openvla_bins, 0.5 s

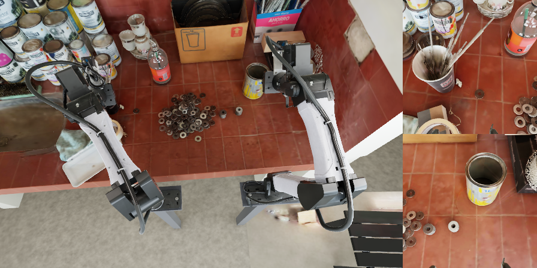R 231 -181 752, -6 -30 95, 100 -8 3, 45. L -328 -146 760, -13 -39 91, 99 -15 8, 35. Camera 902, -2 -47 -88

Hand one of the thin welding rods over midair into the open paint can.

115 123 127 146 130 129 121 107 122 132 156 122 125 95
